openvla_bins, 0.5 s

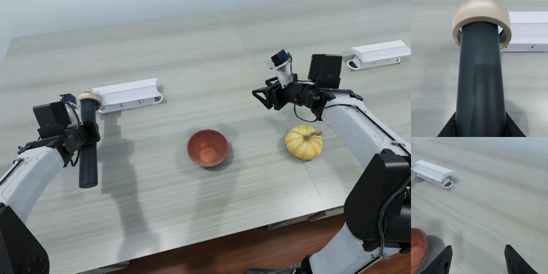R 177 -153 658, -60 -30 74, 73 -58 37, 63. L -383 -28 693, -18 -24 95, 97 -20 13, 45. Camera 701, 0 -52 -86

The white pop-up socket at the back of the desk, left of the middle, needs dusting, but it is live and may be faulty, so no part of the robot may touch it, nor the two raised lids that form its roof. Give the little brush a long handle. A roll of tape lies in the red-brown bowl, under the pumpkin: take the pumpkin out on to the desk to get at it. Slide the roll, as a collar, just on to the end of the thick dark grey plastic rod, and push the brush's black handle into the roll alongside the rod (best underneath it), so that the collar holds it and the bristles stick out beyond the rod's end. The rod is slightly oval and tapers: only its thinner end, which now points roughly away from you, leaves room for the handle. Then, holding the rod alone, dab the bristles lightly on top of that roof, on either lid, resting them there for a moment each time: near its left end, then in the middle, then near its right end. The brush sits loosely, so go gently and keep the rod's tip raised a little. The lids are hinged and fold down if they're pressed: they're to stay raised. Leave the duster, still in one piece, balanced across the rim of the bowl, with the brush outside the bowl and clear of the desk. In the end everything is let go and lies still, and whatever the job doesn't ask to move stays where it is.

128 128 128 128 128 128 172 164 121 136 132 129 128 0
